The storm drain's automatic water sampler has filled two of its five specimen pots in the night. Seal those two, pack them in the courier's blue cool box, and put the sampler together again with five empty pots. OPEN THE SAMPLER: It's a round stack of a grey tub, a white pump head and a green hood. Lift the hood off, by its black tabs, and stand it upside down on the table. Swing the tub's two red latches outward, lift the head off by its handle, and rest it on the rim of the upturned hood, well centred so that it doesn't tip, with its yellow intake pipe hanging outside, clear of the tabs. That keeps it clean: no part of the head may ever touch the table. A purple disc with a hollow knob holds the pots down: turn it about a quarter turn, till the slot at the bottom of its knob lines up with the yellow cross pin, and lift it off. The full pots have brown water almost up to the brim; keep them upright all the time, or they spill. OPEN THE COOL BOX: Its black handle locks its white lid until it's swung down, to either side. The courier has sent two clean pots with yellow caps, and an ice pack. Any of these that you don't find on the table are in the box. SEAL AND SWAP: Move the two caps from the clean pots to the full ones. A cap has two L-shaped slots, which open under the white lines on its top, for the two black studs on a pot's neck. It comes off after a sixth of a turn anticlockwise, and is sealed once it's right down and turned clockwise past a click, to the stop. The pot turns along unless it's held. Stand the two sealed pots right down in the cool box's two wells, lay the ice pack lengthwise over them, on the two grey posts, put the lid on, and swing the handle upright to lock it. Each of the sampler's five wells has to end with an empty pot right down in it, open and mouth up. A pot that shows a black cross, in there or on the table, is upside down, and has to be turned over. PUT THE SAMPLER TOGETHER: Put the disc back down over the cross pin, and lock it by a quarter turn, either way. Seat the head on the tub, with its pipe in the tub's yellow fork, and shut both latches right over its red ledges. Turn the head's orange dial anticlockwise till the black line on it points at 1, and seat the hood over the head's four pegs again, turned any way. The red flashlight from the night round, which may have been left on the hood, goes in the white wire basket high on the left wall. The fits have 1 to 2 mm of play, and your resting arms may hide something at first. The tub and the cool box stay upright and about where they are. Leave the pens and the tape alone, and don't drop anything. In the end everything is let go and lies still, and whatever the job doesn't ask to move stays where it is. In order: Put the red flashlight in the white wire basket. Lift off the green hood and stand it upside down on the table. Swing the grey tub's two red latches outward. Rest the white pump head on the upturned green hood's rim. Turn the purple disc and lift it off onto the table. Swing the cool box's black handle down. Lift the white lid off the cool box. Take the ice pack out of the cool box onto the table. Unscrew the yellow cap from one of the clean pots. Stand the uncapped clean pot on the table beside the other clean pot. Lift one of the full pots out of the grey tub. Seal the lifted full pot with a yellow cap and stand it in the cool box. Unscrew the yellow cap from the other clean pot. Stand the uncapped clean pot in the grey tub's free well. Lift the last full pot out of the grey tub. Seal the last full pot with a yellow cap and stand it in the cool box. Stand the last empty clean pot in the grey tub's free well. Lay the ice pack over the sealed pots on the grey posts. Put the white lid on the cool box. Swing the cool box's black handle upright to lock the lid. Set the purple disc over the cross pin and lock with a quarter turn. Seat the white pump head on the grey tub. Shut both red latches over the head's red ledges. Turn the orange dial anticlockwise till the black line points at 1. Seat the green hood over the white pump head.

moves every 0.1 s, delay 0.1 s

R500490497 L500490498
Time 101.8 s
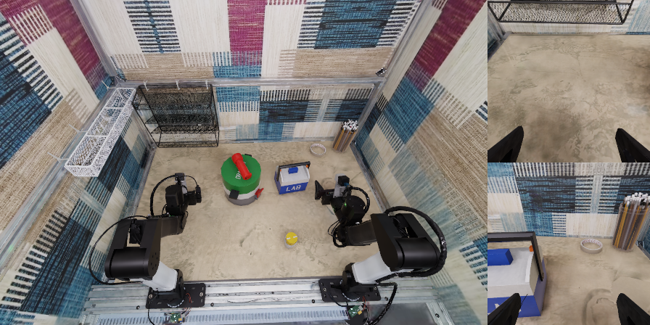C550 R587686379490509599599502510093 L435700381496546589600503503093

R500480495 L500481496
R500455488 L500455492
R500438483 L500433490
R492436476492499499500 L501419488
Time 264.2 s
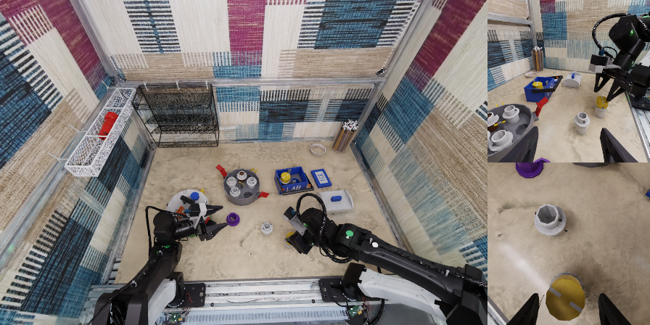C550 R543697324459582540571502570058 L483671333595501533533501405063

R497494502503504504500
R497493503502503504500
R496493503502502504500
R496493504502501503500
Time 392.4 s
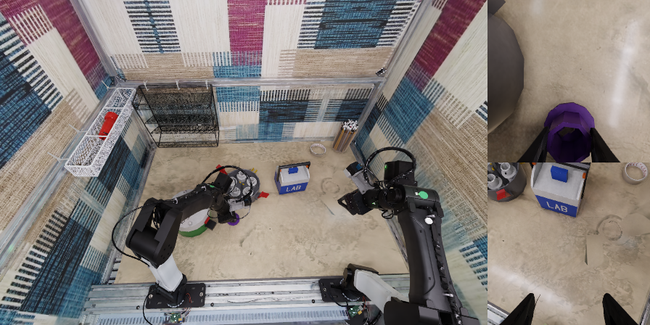C550 R588661343474581552590501544066 L487713351535593508518502402041

L498451503507499496490
L493439501505498497490
L495433514502497498490
L497432526501496499490
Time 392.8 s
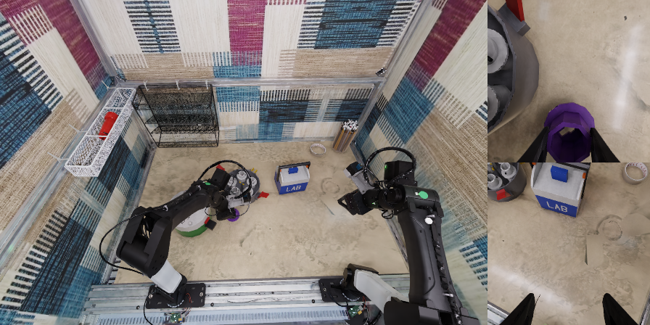C550 R588661343474581552590501544066 L488701352537592513518507402041

L503447542498494500490
L508466550494494502490
L513494554492494503490
L515509556492494502490
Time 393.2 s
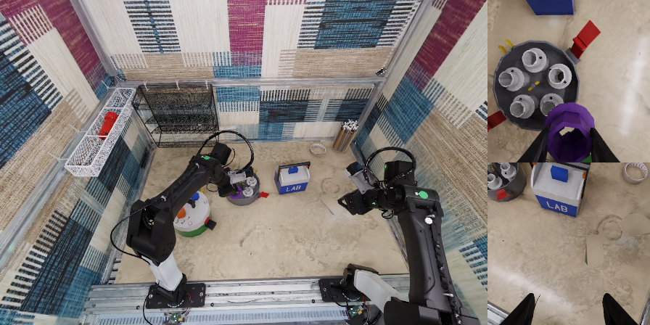C550 R588661343474581552590501544066 L492684370538591518522510403041

L512515546494494502490
L510514539496495501490
L504511523498496500490
L500509515499496500490
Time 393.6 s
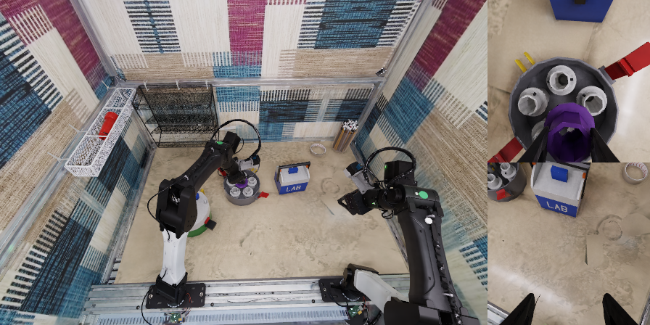C550 R588661343474581552590501544066 L497691385536592514525505403041

L497508508500497500490
L497507507501497500490
L497506507501497500490
L497506505500497500490
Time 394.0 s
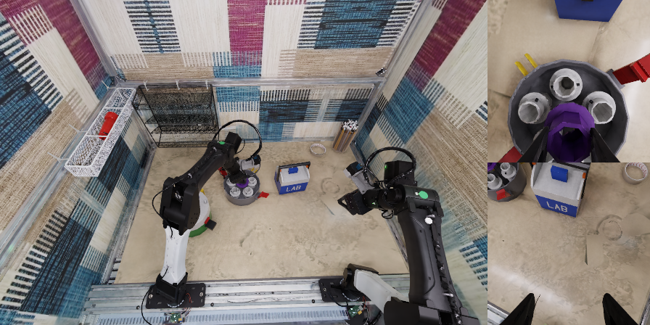C550 R588661343474581552590501544066 L498694387536592513525504403041

L496504505500497500490
L496503504
L496503503500497500490
L496503503
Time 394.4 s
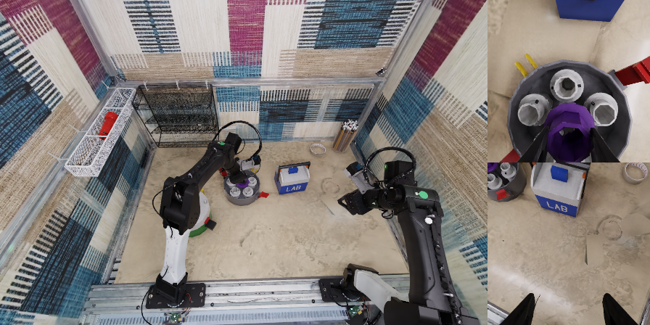C550 R588661343474581552590501544066 L498695387536592514525505403041

L496502503
L496500503
L497499503
L498500501
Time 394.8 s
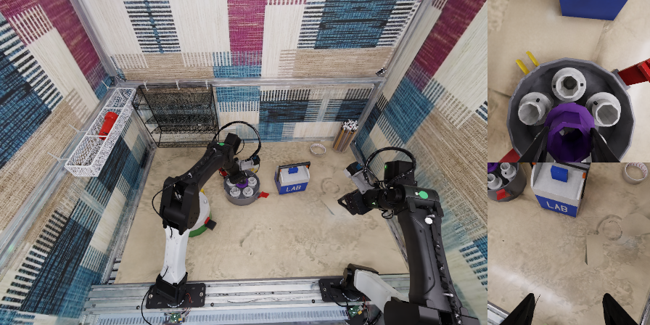C550 R588661343474581552590501544066 L497695388536592514527504404041

hold
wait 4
L500503500499500501490
L501508499498500501490
L501511499497500501490
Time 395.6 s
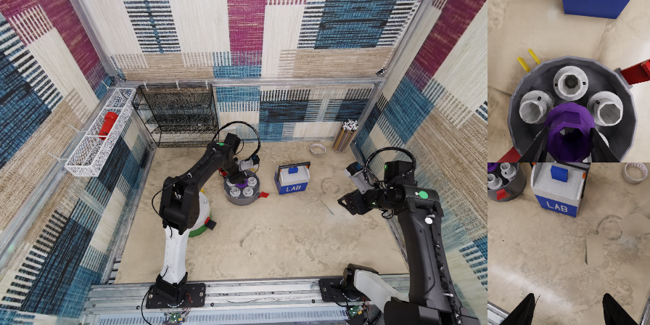C550 R588661343474581552590501544066 L497696388535592515528505404041

L501515499496500501490
L501513499496500501490
L501510499497500501490
L500508499498502502490
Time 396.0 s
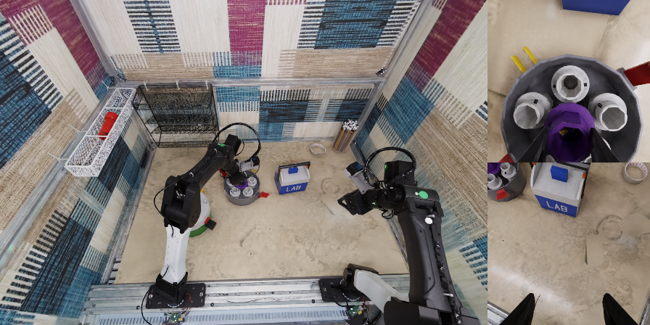C550 R588661343474581552590501544066 L497699388535593513528503404041

L501504500499503502490
L501503500499503501490
L501501500499503501490
hold
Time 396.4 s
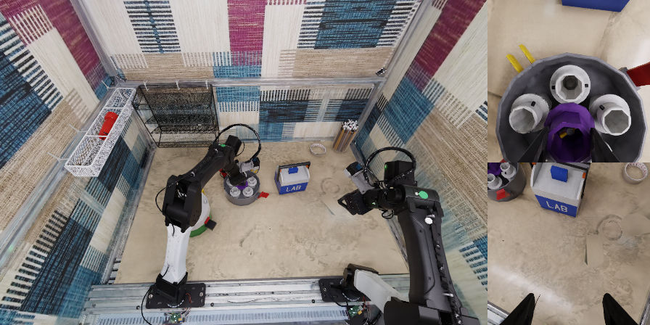C550 R588661343474581552590501544066 L497700388534593512528502404041

hold
hold
hold
hold
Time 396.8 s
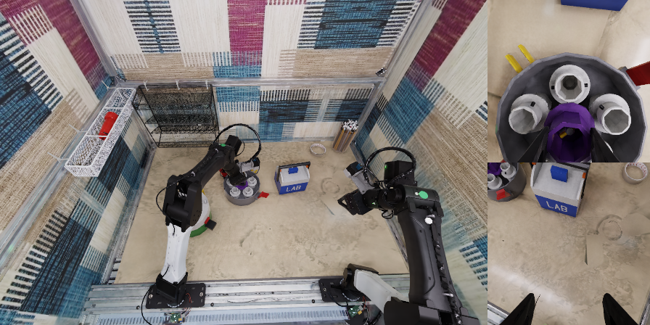C550 R588661343474581552590501544066 L497700388534593511527502404041

hold
hold
hold
L500501500500496500490
